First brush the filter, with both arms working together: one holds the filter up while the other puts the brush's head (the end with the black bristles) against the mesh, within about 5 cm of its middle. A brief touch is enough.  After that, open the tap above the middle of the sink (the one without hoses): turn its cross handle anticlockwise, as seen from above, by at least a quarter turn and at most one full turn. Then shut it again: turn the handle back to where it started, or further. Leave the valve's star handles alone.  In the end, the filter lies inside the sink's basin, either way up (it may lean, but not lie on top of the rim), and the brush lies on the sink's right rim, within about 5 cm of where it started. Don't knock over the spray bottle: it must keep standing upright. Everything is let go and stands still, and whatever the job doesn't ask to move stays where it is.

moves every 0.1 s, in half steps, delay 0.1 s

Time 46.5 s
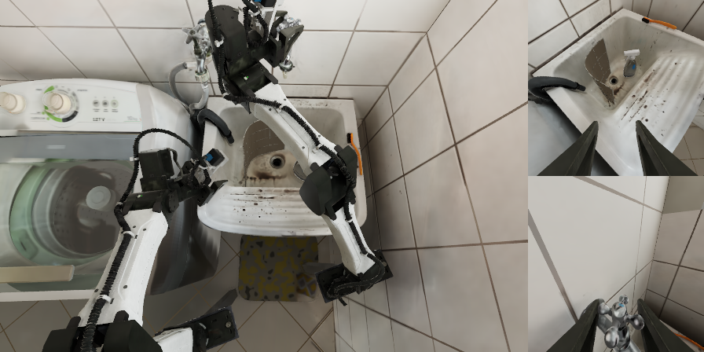C572 R517599372577500564564503423049 L469659303555568549563505423050

R499500498491500492500
R500500500491500492500
R500500500491500492500
R500500500491500492540
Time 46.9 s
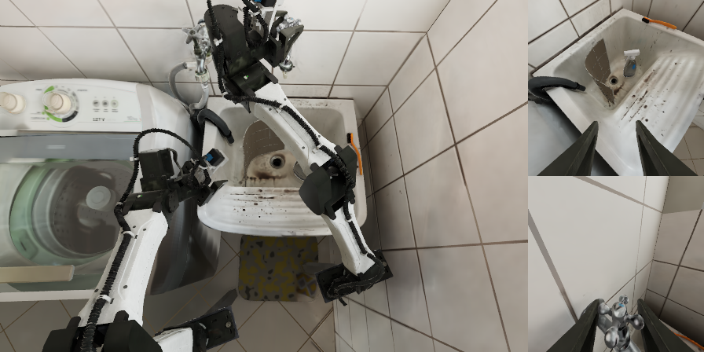C572 R517599372577500564564503423049 L469659303555568549563505423050

R499500498491498492540
R499500498496498498523
R500496497
R502484496506498505500
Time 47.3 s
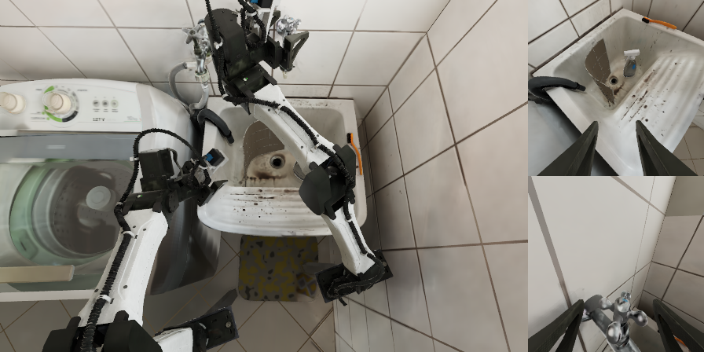C572 R517601372577500564564494423089 L469659303555568549563505423050

R502484496506500505500
R502484496506498505500
R502484496506498505500
R502486496505500504500
